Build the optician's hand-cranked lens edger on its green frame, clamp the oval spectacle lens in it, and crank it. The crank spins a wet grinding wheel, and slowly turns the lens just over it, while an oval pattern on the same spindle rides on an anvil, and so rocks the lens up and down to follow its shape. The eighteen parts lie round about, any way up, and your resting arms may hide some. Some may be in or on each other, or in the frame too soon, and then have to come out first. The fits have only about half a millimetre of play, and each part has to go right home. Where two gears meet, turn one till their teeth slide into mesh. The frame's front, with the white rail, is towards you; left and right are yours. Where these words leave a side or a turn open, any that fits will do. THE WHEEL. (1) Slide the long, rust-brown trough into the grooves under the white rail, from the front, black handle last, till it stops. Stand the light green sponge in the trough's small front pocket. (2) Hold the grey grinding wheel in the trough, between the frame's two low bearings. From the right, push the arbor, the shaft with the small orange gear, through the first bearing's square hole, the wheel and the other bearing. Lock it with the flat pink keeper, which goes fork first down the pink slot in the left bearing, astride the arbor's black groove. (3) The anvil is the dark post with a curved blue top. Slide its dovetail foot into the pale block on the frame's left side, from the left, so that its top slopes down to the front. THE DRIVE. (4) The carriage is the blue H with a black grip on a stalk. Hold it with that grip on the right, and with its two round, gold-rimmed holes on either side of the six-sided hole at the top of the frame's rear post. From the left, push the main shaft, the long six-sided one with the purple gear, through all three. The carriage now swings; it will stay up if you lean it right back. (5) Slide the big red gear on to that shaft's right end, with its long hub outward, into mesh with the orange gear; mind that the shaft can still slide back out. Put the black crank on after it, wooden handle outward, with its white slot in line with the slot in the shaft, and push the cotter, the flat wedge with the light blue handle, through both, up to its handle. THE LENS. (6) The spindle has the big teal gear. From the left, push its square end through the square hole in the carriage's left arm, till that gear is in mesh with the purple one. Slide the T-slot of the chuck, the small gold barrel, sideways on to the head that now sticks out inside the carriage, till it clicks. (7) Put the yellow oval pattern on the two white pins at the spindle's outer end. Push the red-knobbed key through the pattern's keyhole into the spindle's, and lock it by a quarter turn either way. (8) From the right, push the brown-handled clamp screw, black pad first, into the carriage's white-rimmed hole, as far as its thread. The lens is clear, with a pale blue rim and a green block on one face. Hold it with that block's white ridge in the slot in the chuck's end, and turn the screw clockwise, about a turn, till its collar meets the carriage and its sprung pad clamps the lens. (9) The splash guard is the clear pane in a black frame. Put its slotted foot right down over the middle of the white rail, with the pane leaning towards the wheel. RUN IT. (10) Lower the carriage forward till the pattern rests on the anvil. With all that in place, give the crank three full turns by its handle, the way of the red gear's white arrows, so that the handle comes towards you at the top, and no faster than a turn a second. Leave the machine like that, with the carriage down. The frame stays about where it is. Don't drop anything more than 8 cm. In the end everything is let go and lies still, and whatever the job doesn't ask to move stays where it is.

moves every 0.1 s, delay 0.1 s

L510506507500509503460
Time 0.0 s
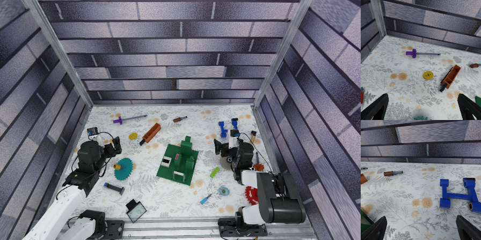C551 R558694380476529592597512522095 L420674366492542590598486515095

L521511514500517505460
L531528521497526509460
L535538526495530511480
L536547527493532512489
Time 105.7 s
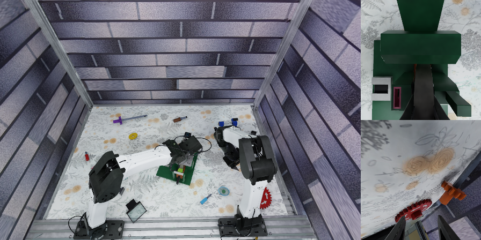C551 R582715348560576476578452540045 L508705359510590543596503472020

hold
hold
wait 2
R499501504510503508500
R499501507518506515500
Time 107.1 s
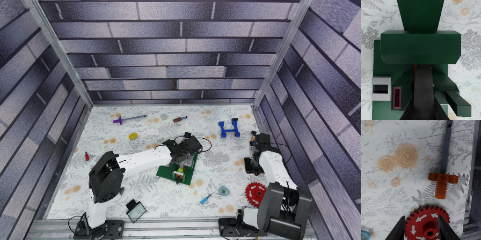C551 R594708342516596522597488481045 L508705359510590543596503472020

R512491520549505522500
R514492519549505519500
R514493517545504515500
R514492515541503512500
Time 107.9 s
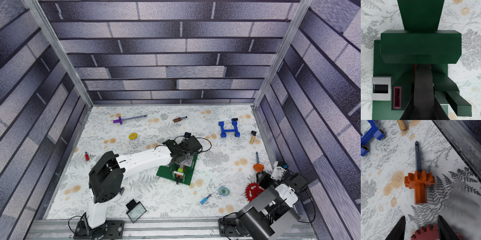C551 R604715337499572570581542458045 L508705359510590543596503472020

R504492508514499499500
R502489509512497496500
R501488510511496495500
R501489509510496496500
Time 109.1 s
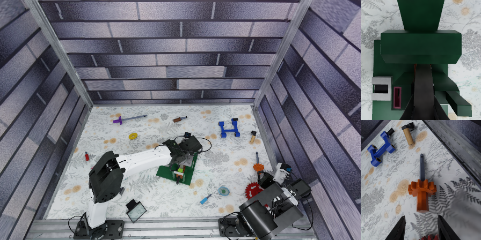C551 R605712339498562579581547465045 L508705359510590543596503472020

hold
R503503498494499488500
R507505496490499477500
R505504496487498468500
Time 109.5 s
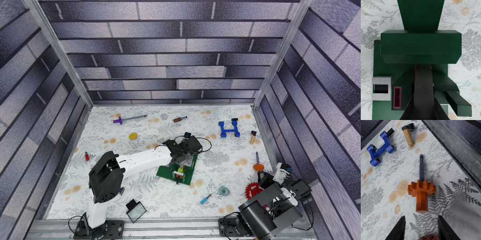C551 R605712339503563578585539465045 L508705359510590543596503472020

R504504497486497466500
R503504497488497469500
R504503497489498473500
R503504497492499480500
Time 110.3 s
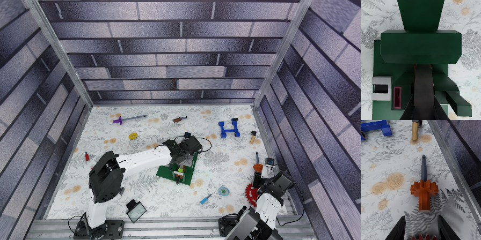C551 R602712340522566572596497473045 L508705359510590543596503472020

R504503498498502497500
R504502499498502498500
R504501499498502498500
R503500500
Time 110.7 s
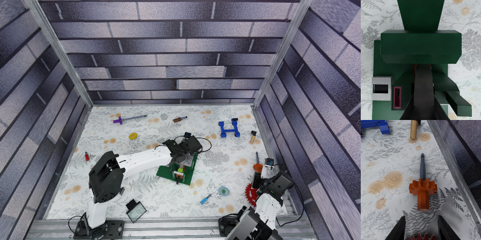C551 R602713339523567571596496473045 L508705359510590543596503472020

R502500500
hold
hold
hold
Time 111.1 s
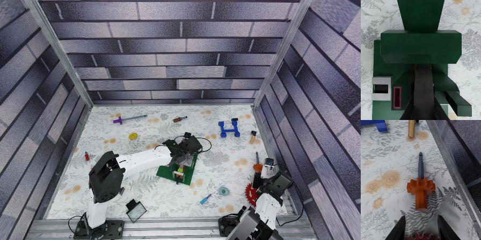C551 R603713339525567570596494472045 L508705359510590543596503472020

hold
R500498501
R500498501
R506498509503501498500
R512498517505502496500
R512502520505502496500
R511505518504502497500
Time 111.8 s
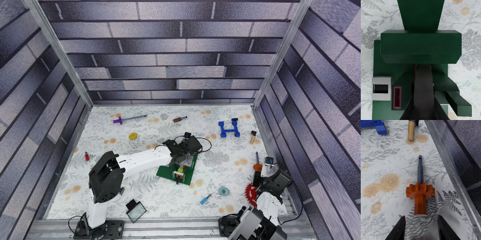C551 R604715342525567570596494472045 L508705359510590543596503472020

R509506515504502498500
R508506514504502498500
R504510509501501500500
R500512506499500501500
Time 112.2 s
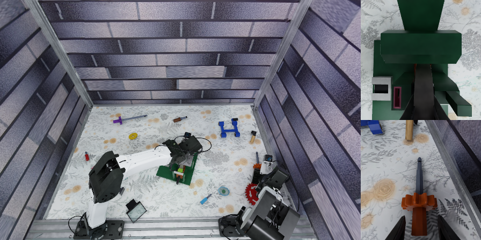C551 R605718347525566571596494472045 L508705359510590543596503472020

R500508503
R500504501
hold
hold
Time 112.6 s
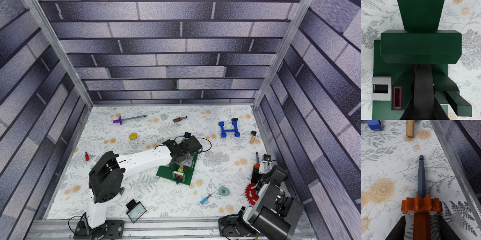C551 R605720348524567571596494473045 L508705359510590543596503472020

hold
R500502498
R499502498500501501460
R499503498500501501460
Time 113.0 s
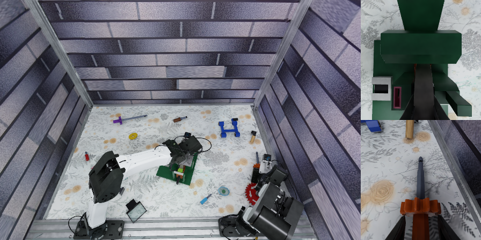C551 R605719348525566571596494473025 L508705359510590543596503472020

R499503498500501501475
R499503498499501501482
R499503498499500501482
R499503498499500501482
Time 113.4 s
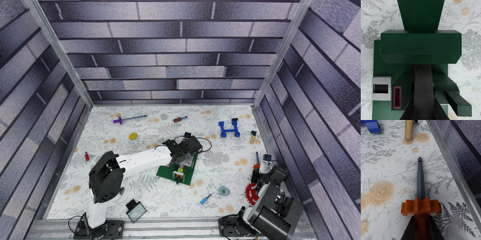C551 R605719348525566571596494472019 L508705359510590543596503472020

R499503498
R499503498
R495499494496500503490
R492496491494500505490
R493487492495500504490
R497479497497500503490
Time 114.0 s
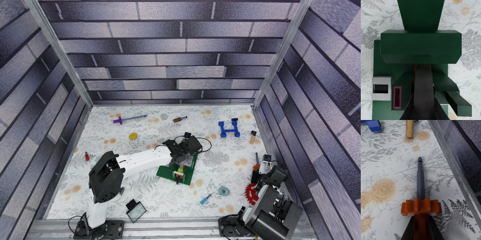C551 R604719346524568569596496472019 L508705359510590543596503472020

R502474503500500500490
R507469508503500497490
R508473509505500496490
R507478509505500496490
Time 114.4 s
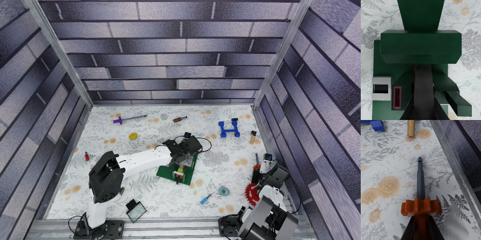C551 R603715345523570568596496471019 L508705359510590543596503472020

R506482508504499497490
R506482509504499497490
R507481510505499496490
R508480511506499495490
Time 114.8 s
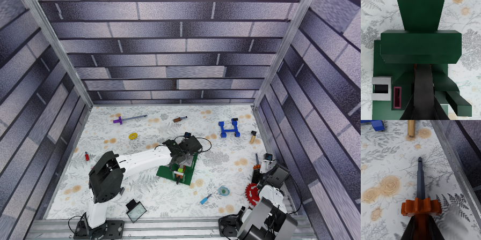C551 R603715345522571567596497471019 L508705359510590543596503472020

R507482510505499496490
R505487507504499497490
R503492505503499498490
R500497502
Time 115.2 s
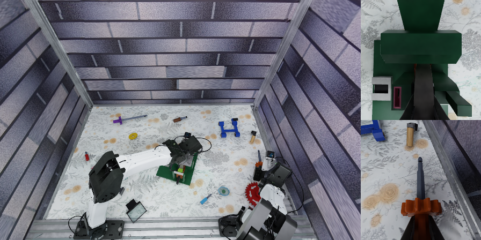C551 R605711347524568569596495471019 L508705359510590543596503472020

R499499502
R499499502
hold
hold
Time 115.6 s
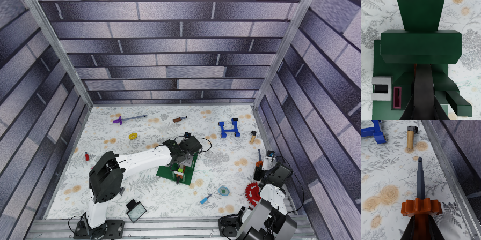C551 R605710348524567570596495472019 L508705359510590543596503472020

hold
R499502499
R499502498
R499503498
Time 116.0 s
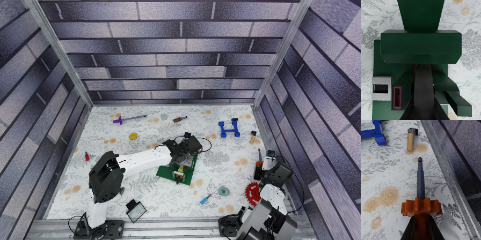C551 R605710348524566571596494472019 L508705359510590543596503472020

R499503498
R499503498
R499502498
R499502499
R499502499
R499502499
R499502499
R499502499
R499502499
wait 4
R482503497497490507490
R464507494495479514490
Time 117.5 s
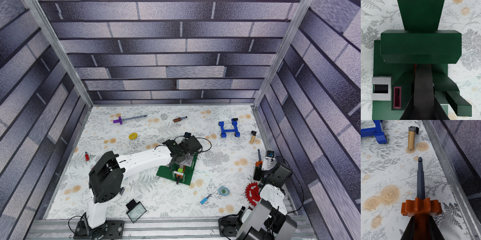C551 R604711347523567571596495474019 L508705359510590543596503472020

R451504492495469521490
R447496493496464524490
R447491495496462525490
R445490494497461526490
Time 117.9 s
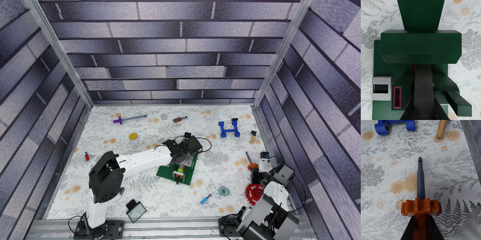C551 R593712345489573568599513501019 L508705359510590543596503472020

R443491491496462527490
R443491489496462528490
R443488488495463529490
R443486488495463530490
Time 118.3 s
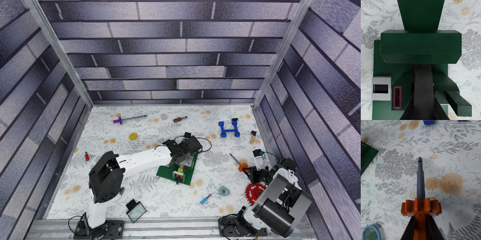C551 R581712345452570553588534534019 L508705359510590543596503472020

R443484488495464531490
R444482487494465531490
R448482487493468530490
R452480487492471529490
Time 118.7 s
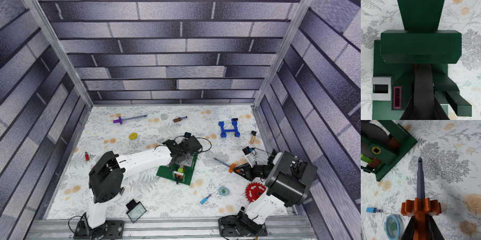C551 R568712344423559525560552561019 L508705359510590543596503472020

R459482489491477527490
R464483491489481524490
R468483493489488520490
R470482496489492517490
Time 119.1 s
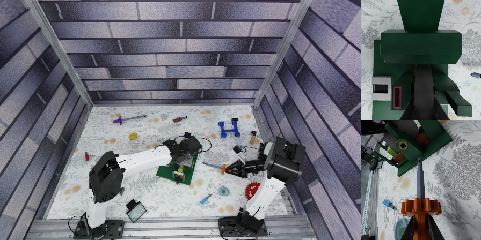C551 R559713344412547502534562571019 L508705359510590543596503472020

R473482495489496513490
R476483496489499511490
R482484494489501509490
R487485494488502508490
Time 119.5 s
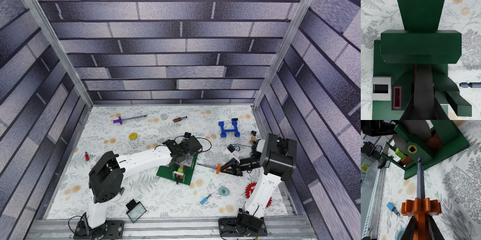C551 R553712344410543497527563573019 L508705359510590543596503472020

R491486493488503507490
R492486493488502507490
R492487493489502507490
R492487493489502507490
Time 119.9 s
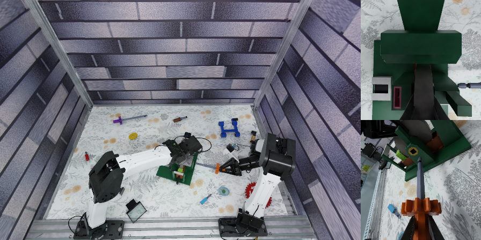C551 R553712345409542497527563573019 L508705359510590543596503472020

R493487492489502507490
R494489492490501506490
R496491493491501505490
R497494494493500503490
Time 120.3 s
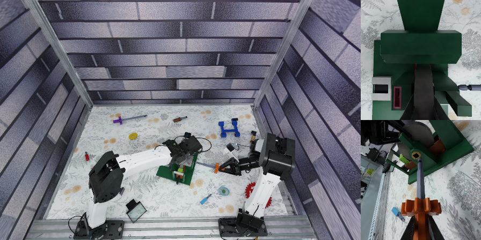C551 R551710344408538497526568569019 L508705359510590543596503472020

R498495495495500502490
R499497497
R500499498
hold
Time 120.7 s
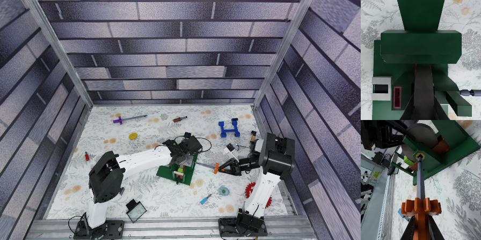C551 R551709343407536495524572565019 L508705359510590543596503472020

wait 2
R498501501499499499490 L499499501501500500490
R496502502498499500490 L499499502502499500490
R496502502 L499499502
R498502503 L499498502
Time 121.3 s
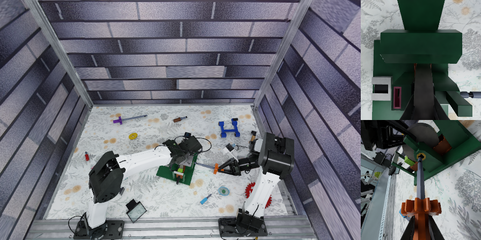C551 R550709343407536493523573564019 L508705359510590543596503472020

R500500503 L499498502
R501500503 L499498502
R501500503 L498498502
R501500502 L498498502
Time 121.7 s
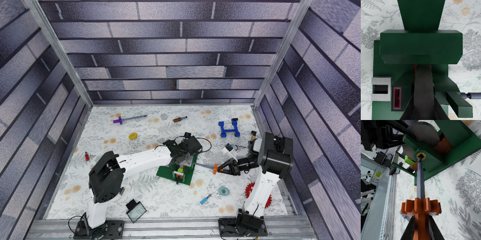C551 R550709343407536493523573564019 L508705359510590543596503473020

R501500502 L498498501
L498498501
L498498500
L498498500
L498498500
L498498501
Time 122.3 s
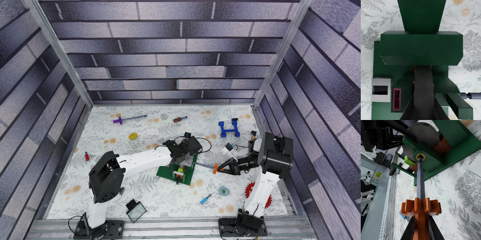C551 R550709343407536494523573564019 L508705359510589544596503473020

L498498500
L499498500
L499498500
L499498500
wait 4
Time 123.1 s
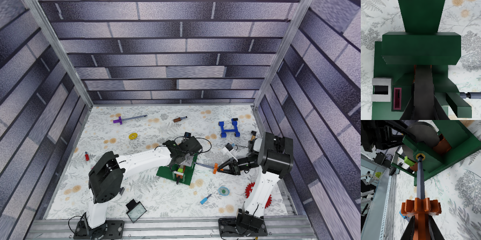C551 R550709343407536494524573564019 L508705359510589544596503473020

hold
hold
R500500501
R501501501500501499490
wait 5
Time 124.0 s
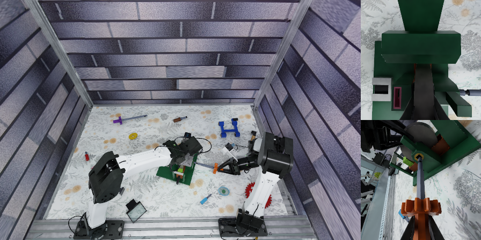C551 R550709344407536494524573564019 L508705359510589544596503473020

R500498499
R499497499
R499497499
R499498499
R500498499
R500497499
R500498499
R499498499
hold
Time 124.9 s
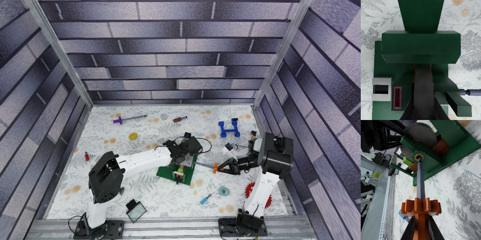C551 R550709344407536494525573564019 L508705359510589544596503473020

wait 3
R499500500
R498500501
R498499501
R497499502
R497500502
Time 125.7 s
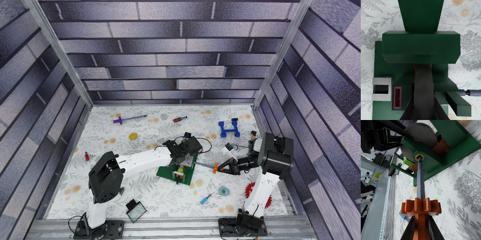C551 R550709344407536495525573563019 L508704359509589544596503473020

R496500502
R496501502
R496501503
R494501504501500500490
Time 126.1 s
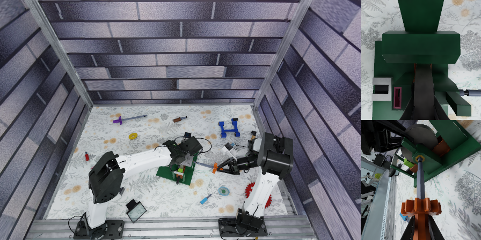C551 R549708344407536494525574563019 L508704359509589544596503473020

R493501505
R491501505
R491501506
R492501506
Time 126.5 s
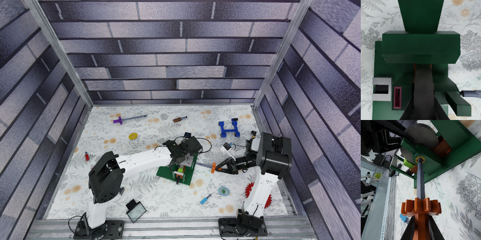C551 R547709344407536494525574563019 L508704359509589544596503473020

R492501506
R491501506
R493501506
R492501506
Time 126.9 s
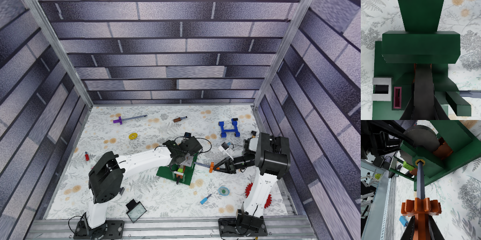C551 R544709345407536494525574563019 L508704359509589544596503473020

R492501506
R493501506
R493501506
R493501506
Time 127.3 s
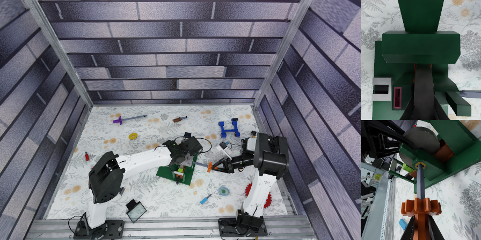C551 R543709345407536494525574562019 L508704359509589544596503473020

R491501506
R491501507503501501490
R491501507503501501490
R491501507
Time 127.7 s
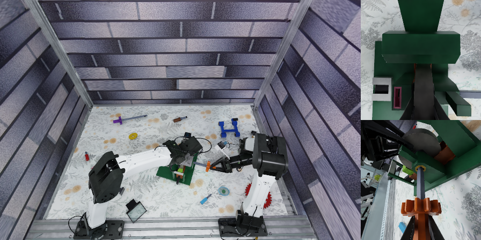C551 R540709346407536494525574562019 L508704359509589544596503473020

R491500506
R491500505503499500490
R493500504
R494501504
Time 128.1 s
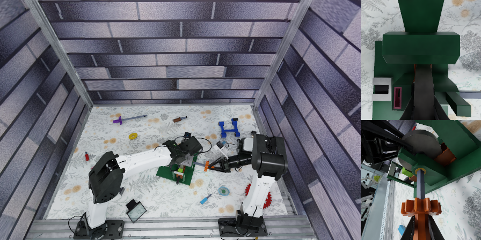C551 R539709346407536494525574562019 L508704359510589544596503473020

R494501504
R494501504
R494501504
R494501504
R494501504
R494501504
R496501503503499500490 L499500500500500500514
R499502501503499500490 L499500500500500500509
R500502500503498500490 L499500500500500501507
R502503500503499500490 L502501498
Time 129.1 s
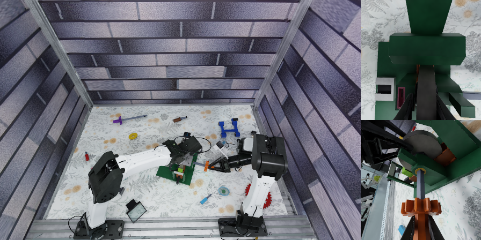C551 R539709346407536494525574562019 L507704359508589545596505474029

R503503500 L503501497
R503503499 L503501497
R502503499 L503501497
R500502500 L503501497
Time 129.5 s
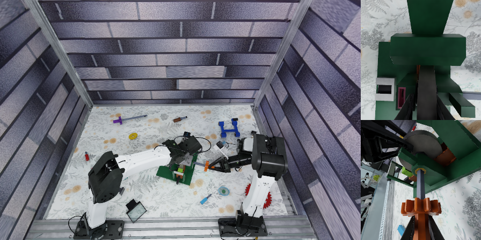C551 R539709346407537494525573563019 L507704359508589545596505474029

R498500501500500501490 L502501498
R496501502 L502501499
R495501503 L501502499
R494501503 L501502499
R493501503501500501490 L501502499
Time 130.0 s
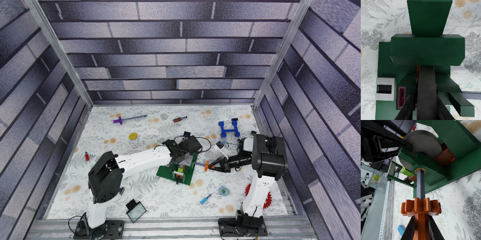C551 R539709346407536495525574562019 L507704359508589545596505474028

R493501503 L501502500
R493501503 L501502499
R493501503 L501502500
R494501504 L501502499
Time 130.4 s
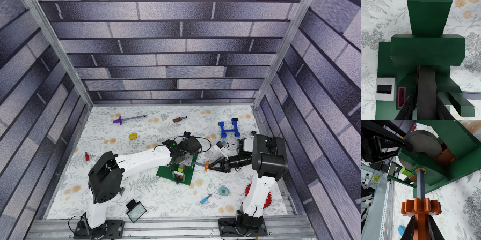C551 R539709346407537495526574563019 L507704359508589545596505474028

R493501504 L501502500
R493501503 L501502499
R494501503
R494501503
R493501504
R493501503
R496501502502499501490 L500501500
R499502501 L499500500
R500502500502498500490
R502503501
R500500500500500500490 L500500500
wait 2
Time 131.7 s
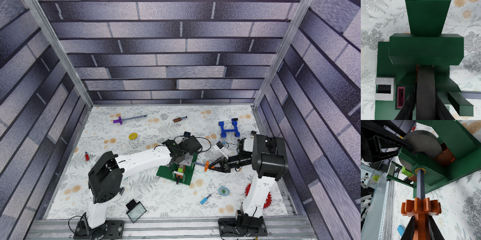C551 R539709346407537495526573563019 L508704359509589545596504473028

hold
R499501503506500500490
R498502506511500499490
R498502507512500499490
R498501506513500498490
R497501506514500497490
